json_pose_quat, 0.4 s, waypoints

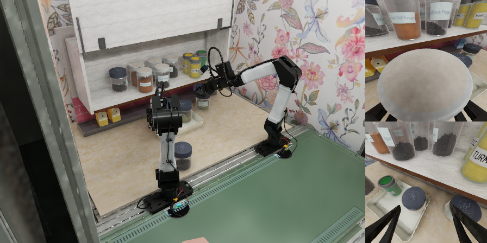R 412 -144 191, 79 41 -44, 46 -89 0, 91. L 378 126 157, 88 -40 -27, -42 -91 -1, 80. Camera -668 694 866, 69 -47 -54, -56 -83 0
{"right": {"position": [0.412, -0.144, 0.191], "rotation": [0.126, -0.826, -0.201, -0.511], "gripper": 0.091}, "left": {"position": [0.378, 0.126, 0.157], "rotation": [0.128, 0.776, -0.173, 0.592], "gripper": 0.080}}

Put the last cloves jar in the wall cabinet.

{"right": {"position": [0.398, -0.183, 0.171], "rotation": [0.100, -0.816, -0.140, -0.553], "gripper": 0.092}, "left": {"position": [0.389, 0.071, 0.227], "rotation": [0.087, 0.759, -0.102, 0.638], "gripper": 0.060}}
